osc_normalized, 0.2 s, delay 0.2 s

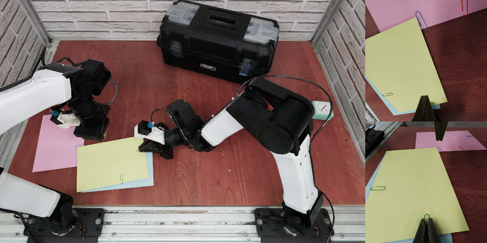R 217 115 16, -9 88 -46, 100 10 -1, 7. L 226 230 83, -1 -1 -100, 99 -15 -1, 0. Camera -118 -6 707, 53 0 -85, 0 -100 0

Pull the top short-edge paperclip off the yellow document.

[0.003, -0.007, 0.046, 0.000, 0.000, 0.000, 1.00, 0.000, 0.000, 0.000, 0.000, 0.000, 0.000, 1.00]
